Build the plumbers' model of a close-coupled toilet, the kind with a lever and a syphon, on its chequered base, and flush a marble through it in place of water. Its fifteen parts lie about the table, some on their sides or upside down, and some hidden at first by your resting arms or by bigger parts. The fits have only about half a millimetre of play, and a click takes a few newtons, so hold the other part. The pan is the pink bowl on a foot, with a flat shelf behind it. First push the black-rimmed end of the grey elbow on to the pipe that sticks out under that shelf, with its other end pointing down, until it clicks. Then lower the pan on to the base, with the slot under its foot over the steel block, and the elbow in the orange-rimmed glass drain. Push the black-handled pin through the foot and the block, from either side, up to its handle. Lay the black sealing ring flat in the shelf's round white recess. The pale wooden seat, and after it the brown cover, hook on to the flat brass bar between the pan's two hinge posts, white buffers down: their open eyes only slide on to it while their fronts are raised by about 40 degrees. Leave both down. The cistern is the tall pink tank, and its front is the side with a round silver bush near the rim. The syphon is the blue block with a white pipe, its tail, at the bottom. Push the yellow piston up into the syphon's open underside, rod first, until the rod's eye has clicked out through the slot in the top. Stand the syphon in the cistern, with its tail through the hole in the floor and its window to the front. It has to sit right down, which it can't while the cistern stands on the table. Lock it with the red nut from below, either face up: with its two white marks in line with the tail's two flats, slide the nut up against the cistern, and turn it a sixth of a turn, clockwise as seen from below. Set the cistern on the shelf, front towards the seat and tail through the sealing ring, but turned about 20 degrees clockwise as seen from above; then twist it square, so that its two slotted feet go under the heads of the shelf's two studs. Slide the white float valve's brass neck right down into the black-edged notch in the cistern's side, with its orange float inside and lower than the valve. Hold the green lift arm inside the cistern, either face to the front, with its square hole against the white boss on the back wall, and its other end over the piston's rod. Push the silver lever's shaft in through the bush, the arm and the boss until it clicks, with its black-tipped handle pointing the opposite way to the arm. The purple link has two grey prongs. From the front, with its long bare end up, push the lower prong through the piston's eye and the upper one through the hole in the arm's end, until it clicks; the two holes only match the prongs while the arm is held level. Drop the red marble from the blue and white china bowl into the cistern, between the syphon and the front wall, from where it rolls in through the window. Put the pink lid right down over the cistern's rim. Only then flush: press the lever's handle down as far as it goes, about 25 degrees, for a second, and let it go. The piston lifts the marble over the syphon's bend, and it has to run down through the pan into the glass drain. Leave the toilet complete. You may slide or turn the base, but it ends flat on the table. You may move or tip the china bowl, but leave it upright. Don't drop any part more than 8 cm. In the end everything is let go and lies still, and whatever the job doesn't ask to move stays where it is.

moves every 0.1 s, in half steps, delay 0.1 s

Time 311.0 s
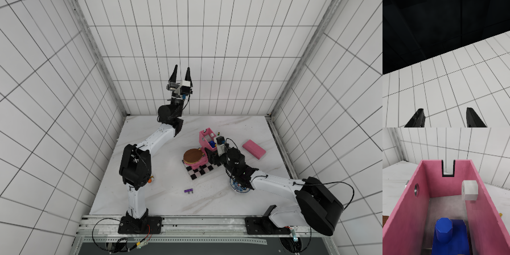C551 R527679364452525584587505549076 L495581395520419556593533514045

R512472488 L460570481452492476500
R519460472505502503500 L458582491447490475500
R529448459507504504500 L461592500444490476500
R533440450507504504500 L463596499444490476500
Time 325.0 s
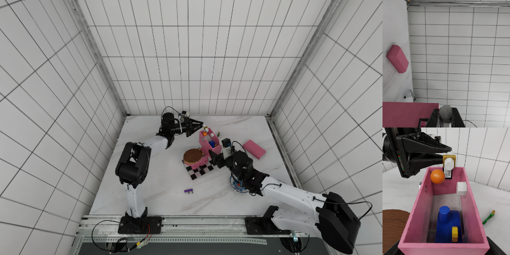C551 R532672357452523585587506548077 L519660391597498522499400498013

L500492500
L500492500
L500494500
L500494500
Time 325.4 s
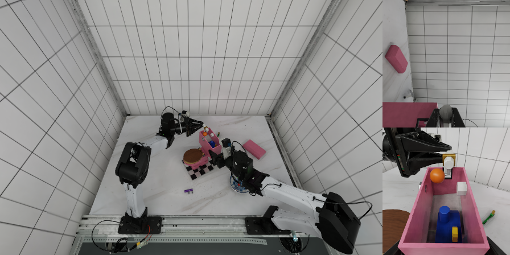C551 R532672357452523585587506548077 L519659391598498522498400497014

L499494502
L499494502
L500494500
L500494500
L500494500
L500496500
L499496502
L499496502
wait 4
L497500501498498499490
L493502503497496501490
L492504502
L489506503497494501490
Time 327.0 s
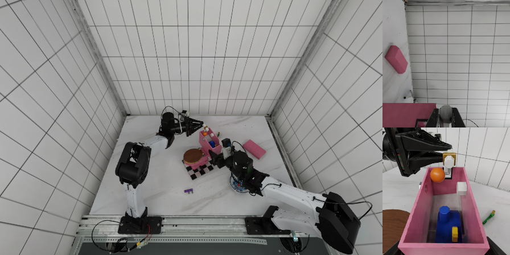C551 R532672357452523585587506548077 L519659391598498522498400497014

L490506501
L490506501
L490506501
L489506498
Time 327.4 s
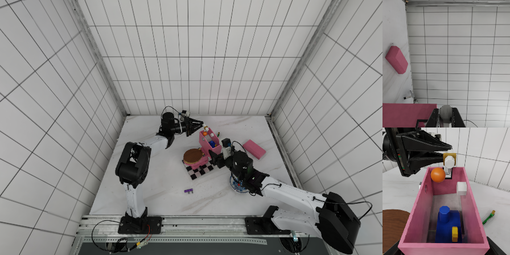C551 R532672357452523585587506548077 L519659392597498523499400497014

L489508498
L491506499
L495502501
L497502501
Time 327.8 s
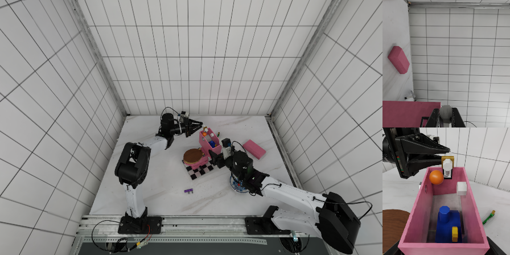C551 R532672357452523585587506548077 L518661392597499524499400498014

hold
L500504500
L500504500
L500506500
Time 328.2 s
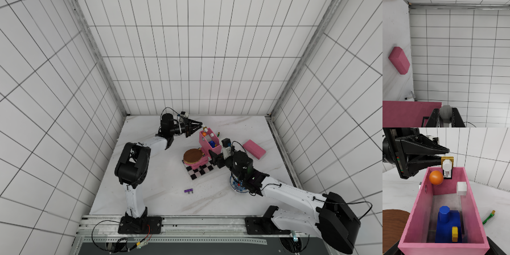C551 R532672357452523585587506548077 L518661392597499525499400498014

L500508500
L500508500
L500510500
L500512500
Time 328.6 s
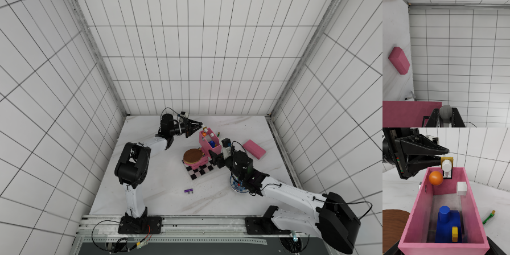C551 R532672357452523585587506548077 L518661392597498525499400498014

L500510500
L502510501
L502508501
L502508501
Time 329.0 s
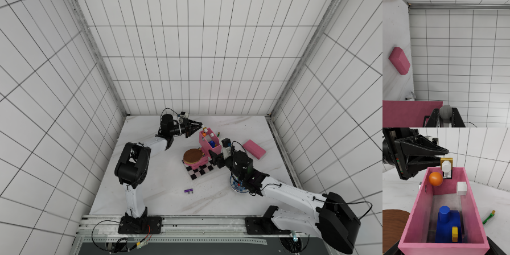C551 R532672357452523585587506548077 L517661392597498525499400497014

L502508501
L502508501
L502510501
L502510501
L502510501
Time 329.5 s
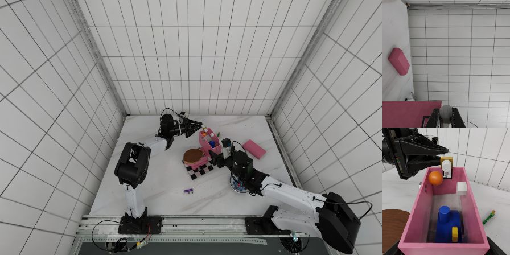C551 R532672357452523585587506548077 L517661391597498525498400496014

L502510501
L502510501
L502510501
L502510501
L502508501
hold
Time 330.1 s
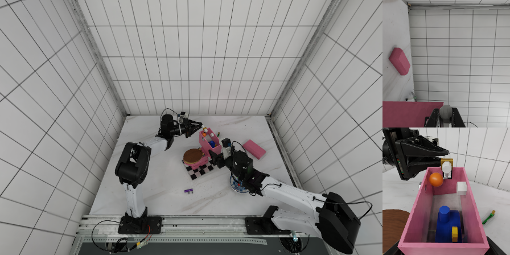C551 R532672357452523585587506548077 L518662392597498525499400497014

hold
hold
hold
hold
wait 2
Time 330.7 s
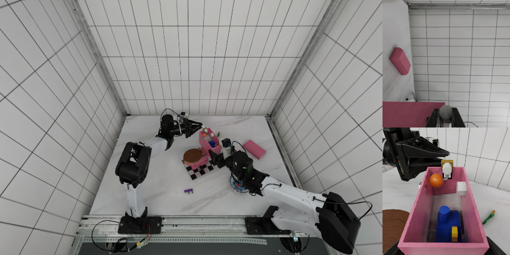C551 R532672357452523585587506548077 L518662392597498525499400497014

L498502499
L498504499
L500508500
L500510500
L500508500
